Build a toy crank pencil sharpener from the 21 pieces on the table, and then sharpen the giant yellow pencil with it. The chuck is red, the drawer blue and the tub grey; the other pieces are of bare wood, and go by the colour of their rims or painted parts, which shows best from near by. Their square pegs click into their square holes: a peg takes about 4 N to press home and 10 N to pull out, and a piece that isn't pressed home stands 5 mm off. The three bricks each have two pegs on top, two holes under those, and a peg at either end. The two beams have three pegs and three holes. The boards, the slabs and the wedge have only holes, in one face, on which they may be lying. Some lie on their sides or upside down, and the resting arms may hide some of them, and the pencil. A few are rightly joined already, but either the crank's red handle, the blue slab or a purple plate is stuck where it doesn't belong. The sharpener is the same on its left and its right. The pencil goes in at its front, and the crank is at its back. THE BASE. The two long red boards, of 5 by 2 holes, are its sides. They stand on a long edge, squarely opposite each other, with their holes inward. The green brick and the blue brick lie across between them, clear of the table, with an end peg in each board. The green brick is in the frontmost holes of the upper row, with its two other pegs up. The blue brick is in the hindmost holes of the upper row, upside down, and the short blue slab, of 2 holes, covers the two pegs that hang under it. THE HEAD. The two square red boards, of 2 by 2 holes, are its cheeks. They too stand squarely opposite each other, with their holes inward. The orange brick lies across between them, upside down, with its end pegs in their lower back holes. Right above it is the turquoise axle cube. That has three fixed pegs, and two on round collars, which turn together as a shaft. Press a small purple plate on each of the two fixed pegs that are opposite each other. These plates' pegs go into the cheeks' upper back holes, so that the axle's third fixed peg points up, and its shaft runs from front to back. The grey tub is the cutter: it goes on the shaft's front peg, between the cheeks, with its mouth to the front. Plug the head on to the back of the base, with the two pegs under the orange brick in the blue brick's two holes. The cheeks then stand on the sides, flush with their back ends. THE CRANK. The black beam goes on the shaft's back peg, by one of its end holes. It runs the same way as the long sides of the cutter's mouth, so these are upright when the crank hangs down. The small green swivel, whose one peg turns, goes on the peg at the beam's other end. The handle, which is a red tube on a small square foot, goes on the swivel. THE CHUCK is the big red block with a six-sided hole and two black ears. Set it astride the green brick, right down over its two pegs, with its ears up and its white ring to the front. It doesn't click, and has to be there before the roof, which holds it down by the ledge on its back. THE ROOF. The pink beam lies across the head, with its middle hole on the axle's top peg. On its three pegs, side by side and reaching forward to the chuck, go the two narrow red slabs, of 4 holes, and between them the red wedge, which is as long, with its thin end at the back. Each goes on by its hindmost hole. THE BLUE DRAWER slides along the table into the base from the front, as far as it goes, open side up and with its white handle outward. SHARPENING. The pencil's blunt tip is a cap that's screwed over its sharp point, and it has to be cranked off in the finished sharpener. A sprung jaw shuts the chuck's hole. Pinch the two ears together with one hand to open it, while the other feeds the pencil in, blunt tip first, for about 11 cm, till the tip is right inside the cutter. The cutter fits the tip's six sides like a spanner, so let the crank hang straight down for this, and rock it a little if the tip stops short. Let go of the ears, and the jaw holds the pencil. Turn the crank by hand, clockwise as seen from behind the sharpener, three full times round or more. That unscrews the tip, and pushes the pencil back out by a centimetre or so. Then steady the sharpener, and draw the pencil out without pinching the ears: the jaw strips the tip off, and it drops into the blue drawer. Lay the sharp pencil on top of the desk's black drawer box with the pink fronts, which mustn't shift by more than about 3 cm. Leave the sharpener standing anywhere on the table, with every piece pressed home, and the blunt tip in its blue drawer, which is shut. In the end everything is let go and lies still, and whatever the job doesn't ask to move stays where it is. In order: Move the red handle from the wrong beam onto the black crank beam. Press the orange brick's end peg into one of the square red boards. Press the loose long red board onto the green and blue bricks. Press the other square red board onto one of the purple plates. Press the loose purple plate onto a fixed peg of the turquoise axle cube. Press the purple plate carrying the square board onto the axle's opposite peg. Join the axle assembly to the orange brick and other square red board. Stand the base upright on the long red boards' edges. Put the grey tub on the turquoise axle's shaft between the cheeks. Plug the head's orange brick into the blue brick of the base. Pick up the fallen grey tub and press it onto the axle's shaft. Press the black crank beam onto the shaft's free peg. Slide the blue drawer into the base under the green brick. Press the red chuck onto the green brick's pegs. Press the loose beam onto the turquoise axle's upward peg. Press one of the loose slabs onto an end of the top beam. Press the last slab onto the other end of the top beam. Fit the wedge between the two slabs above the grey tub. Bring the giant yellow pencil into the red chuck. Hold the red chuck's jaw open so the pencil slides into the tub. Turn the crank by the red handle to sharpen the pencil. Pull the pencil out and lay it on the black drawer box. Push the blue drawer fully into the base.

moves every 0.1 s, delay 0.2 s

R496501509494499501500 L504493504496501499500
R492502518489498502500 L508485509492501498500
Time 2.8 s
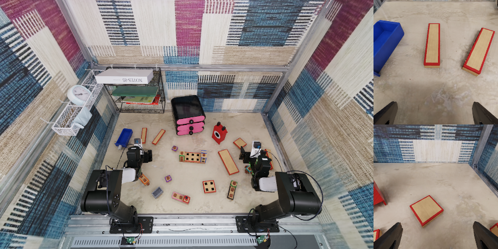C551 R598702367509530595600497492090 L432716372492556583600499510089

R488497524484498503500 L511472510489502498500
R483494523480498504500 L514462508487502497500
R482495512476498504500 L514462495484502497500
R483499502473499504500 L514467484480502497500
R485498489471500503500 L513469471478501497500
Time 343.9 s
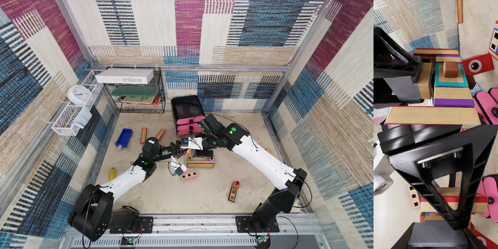C551 R511663342456587522501476597052 L509665346595509530484596521063

R497511504 L500493499504501499490
R497511504 L500493499504501499490
R497511504 L500494500503501499490
R497511504 L500498500501500500490
R497511504 L500500500500500500490
R497512504
R497512505
R497512505
R497512505
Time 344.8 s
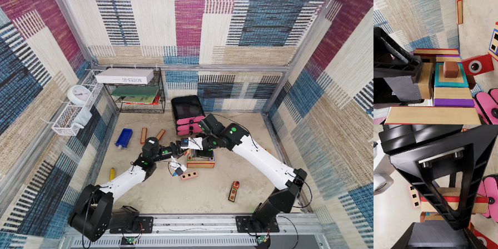C551 R512663341456587522501476597052 L509665346595509530485597521063

R497512505
R497512505
R497512504
R497512505
R497512505
R497512505
R497512505
R497512505
R497512505
R497512505
R498509503
R499503501500500500490
R500500500
hold
R499501502 L499500502
R498501503 L498501503
R498502503 L498501503
R498502503 L498501503
R498502503 L498501503
R498502503 L498501503
R498502503 L498501503
R498502503 L498501503
R498502503 L498501503
R498502503 L498501503
R498502503 L498501503
R498502503 L498501503
R498502503 L498501503
R498502503500500500523 L498501503
R498502503500500500523 L499501502
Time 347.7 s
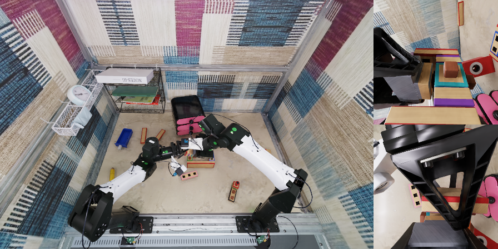C551 R512662341457588521500477597052 L510664346595508529485597521063

R498502503500500500521 L499502503
R500503504 L499512504497497502490
R500504504 L499513504497497503490
R500504504 L499513504497497503490
R500504504 L499513504498497503490
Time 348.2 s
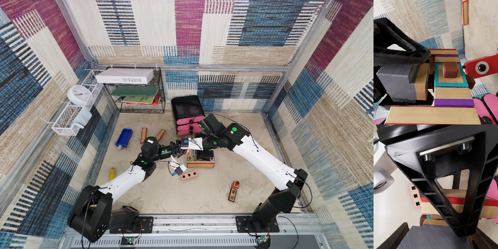C551 R511662341456587521500476597073 L510661345596505527488596524063

R500504504 L499513504498497503490
R503498503 L499513504498497503490
R506492501 L499513504498497503490
R509487500 L499513504497497503490
R512485499 L499516505496497504490
R515485498 L499520506494496505490
R516485497 L498524508492495505490
R519484497499503499500 L496528510491493506490
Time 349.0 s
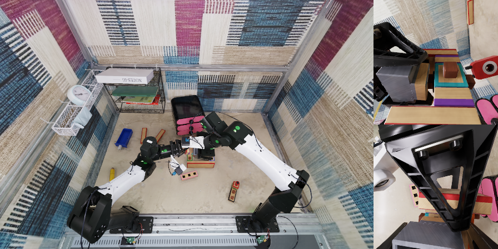C551 R513658340455587522499476597073 L510658344597501525492595529063

R521482498498505499500 L495531512490492506490
R529487503497512499500 L495534515489491507490
R538490509495520500500 L495537516488491507490
R554499517493534500500 L495540516486490508490
R571504523492546500500 L495541515486491508490
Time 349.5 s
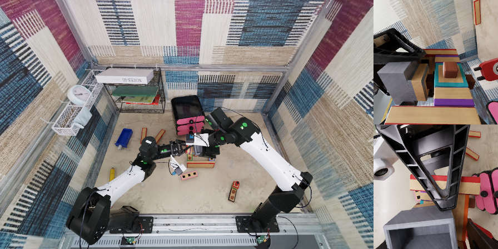C551 R518653340457588521503478597074 L510654342598497522495594534063

R581508526493556501500 L495542514485492508490
R583508525494560502500 L496543513485493509490
R581509519496562505500 L501548525473486507490
R574509511497560507500 L507554539461479506490
R570510503499559509500 L515563555443470502490
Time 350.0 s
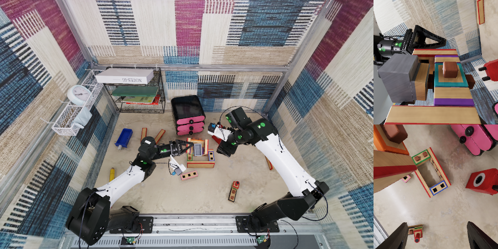C551 R547660347476593529558489581075 L511652340598495519497593537063

R567510500501559509500 L518576571429462501490
R554507497503550508500 L518590576420455498490
R541503497505541507500 L515599575417450497490
R527499499506530506500 L510604568419445494490
R520497499506523505500 L506607563422442493490
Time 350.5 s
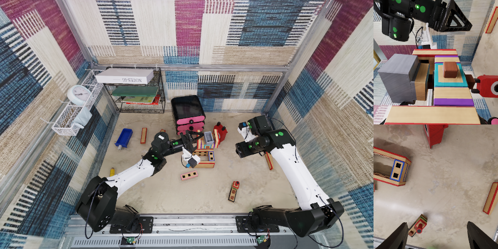C551 R574669346495594533596495528075 L522649349595496530505600500063

R511494501506514504500 L500609555428438490490
R505492502506508504500 L495609547433435488490
R501490502506504503500 L489608535441432485490
R499490502506503503500 L484605526449429483490
R499490501506502502500 L479599514460428481490
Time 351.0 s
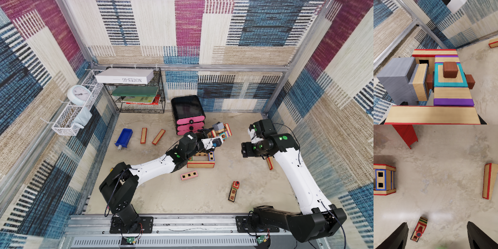C551 R583671344502594534600498501075 L541661365575515564545561434063

R499490501506501502500 L474594505469428480490
R499491501505501502500 L466586497479433483490
R499491501505501502500 L460577493487439488490
R499491501505501502500 L453569494494448496490
R499491501505501502500 L451563495498455503490
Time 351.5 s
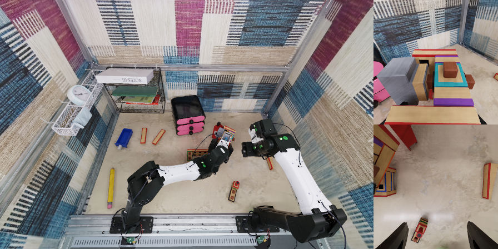C551 R583671344502594534600498500075 L552676362541526587590500457063

R499491501505501502500 L449564498499464511490
R499491501505501502500 L450566499499471518490
R499492501504501502500 L451567500498477523490
R499495501503500501500 L451568499498480526490
R499498501 L453567499498482527490
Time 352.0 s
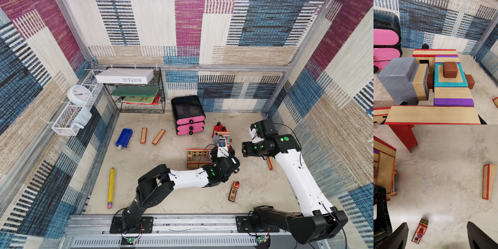C551 R583670344502593537600499499075 L550681359521524595595473485063

R499499501 L455565499497483529490
L457561500497484529490
L458559500497485529490
L457559501497485530490
L457559501497485530490
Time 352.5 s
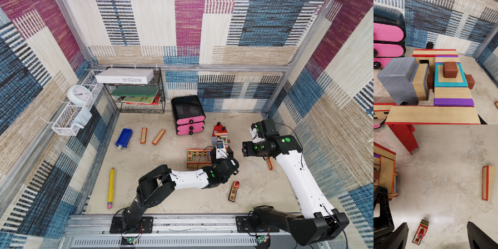C551 R583669344501592538600499499075 L549683358519523595595470488063

L457560500497485531490
L457561500497485531490
L457561500497485531490
L457561500496485531490
L457561500496485531490
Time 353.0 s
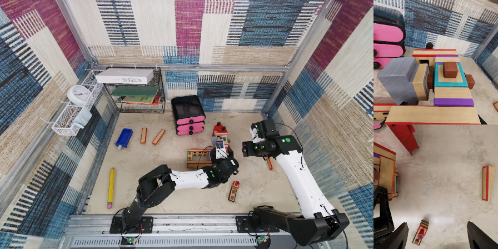C551 R583669344501592539600499499075 L549683358520522595594469488063

L457561500496485531490
L457560500496485531490
L500500500500500500490
hold
L496503501500498502490
L482517502499492511490
L474534505497489517490
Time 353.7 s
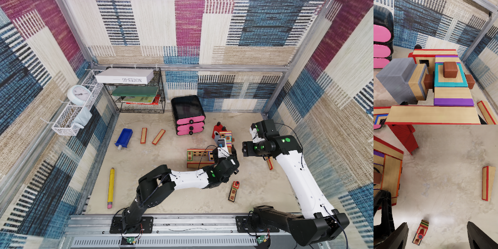C551 R583669344501592539600499499075 L554677357530518594589458480063

L472544506496488521490
L471547506495487522490
L470547506495487522490
L470547506495487522490
L470547506495487523490
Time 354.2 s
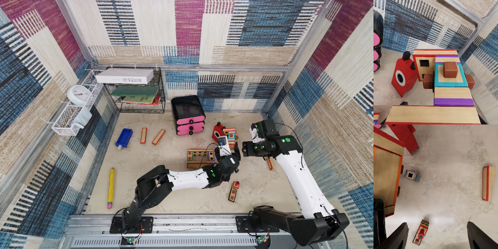C551 R583669344501592539600499499075 L557671357534514593585452476063

L469547507495487523490
L469547507495487523490
L469547506496487523490
L469547507496486523490
L469547507495486523490
L469548507495486523490
L459555509494487532490
L448562512493487541490
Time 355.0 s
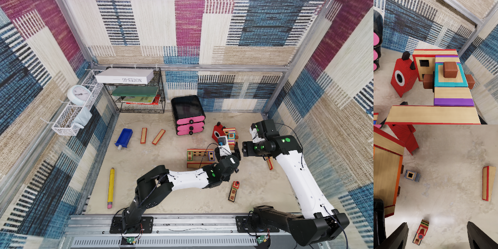C551 R583669344501592539600499499075 L557671357534514593584451476063

L439568514491486548490
L432573515490486553490
L430576515490486555490
L429578512490487556490
L431576509490488555490
L432572507490488553490
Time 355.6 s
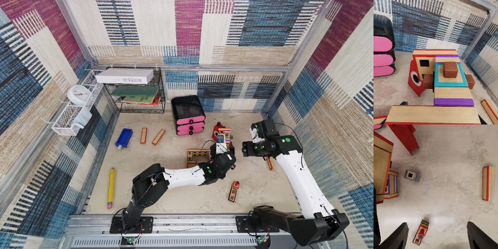C551 R583669344501592539600499499075 L549675360529522593593470478063

L433567506491488551490
L432563505492488549490
L434560504492489547490
L435558503493488545490
L438554502493488542490
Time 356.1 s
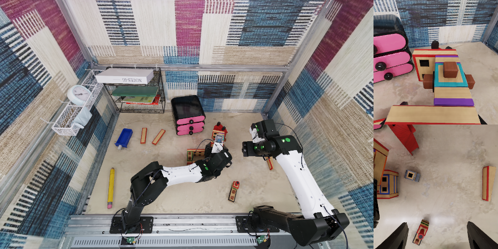C551 R583669344501592539600499499075 L542684364522532592598496478063

L440552500493488540490
L444549499494488537490
L446547499495488534490
L447545498495488532490
L448544498495487531490
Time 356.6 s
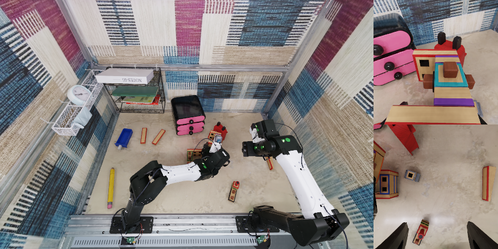C551 R583669344501592539600499499075 L538687365518536592597508478063

L448542499495487530490
L449542499495487530490
L449542499496487530490
L449541499496487529490
L449541499496487529490
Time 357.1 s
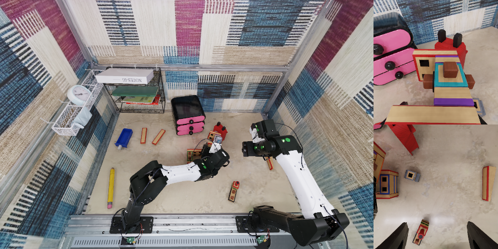C551 R583669344501592539600499499075 L538688365518536592597510477063

L449541499496487529490
L449541499496487529490
L449541499496487529490
L449541499496487529490
L452537499496487528490
L460528498498489524490
L469520498499490520490
L473518497499491517490
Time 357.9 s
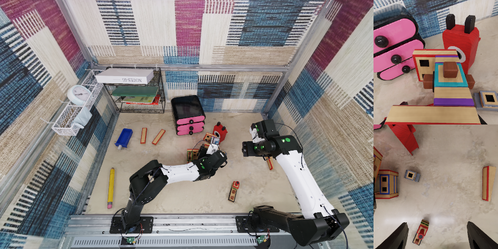C551 R583669344501592539600499499075 L532693365511540591596519480063

L475516497499492516490
L475516497499492516490
L476516497499492516490
L476516497499492516490
L476516498500492515490
L476515498500492515490
